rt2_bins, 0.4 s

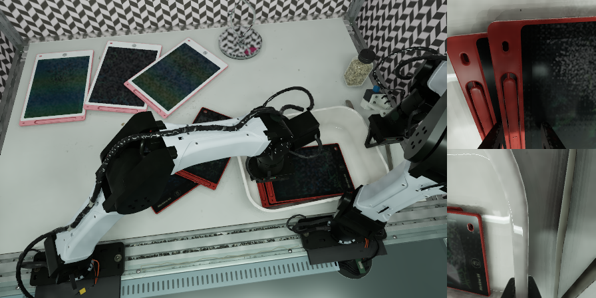R 191 -426 61, -1 18 -98, 7 -98 -18, 8. L 148 -161 23, 0 -14 -99, -3 -99 14, 31. Camera -109 -5 704, 46 -6 -89, -13 -99 0

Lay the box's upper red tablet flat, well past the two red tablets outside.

0 128 128 128 128 128 128 255 132 107 130 117 128 117 127
